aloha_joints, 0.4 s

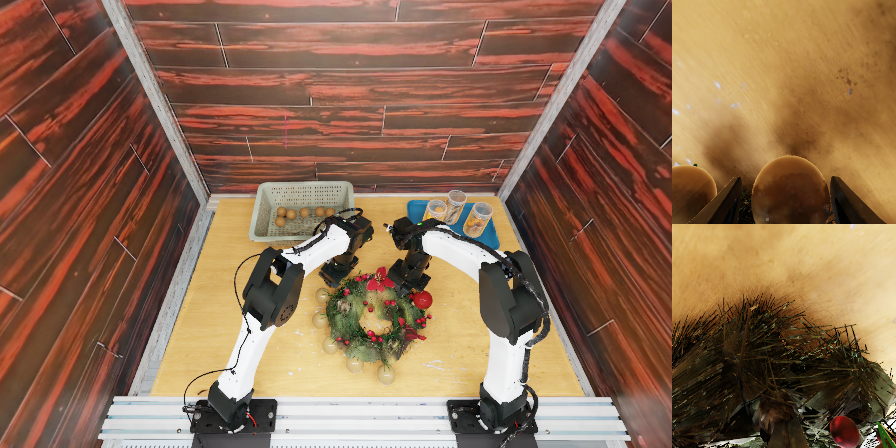R joints 25 113 85 -67 -13 63, 296 -123 67, -18 16 -97, -61 -79 -2, 0. L joints -38 131 108 -68 -10 -90, 365 64 46, 9 15 -98, 79 -61 -2, 64. Camera -126 55 892, 64 1 -77, 0 -100 -1
[-0.661, 2.284, 1.892, -1.195, -0.174, -1.569, 0.70, 0.443, 1.967, 1.481, -1.167, -0.229, 1.096, 0.00]

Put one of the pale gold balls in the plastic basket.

[-0.659, 2.287, 1.898, -1.196, -0.174, -1.568, 0.51, 0.444, 2.014, 1.429, -1.094, -0.196, 1.091, 0.01]
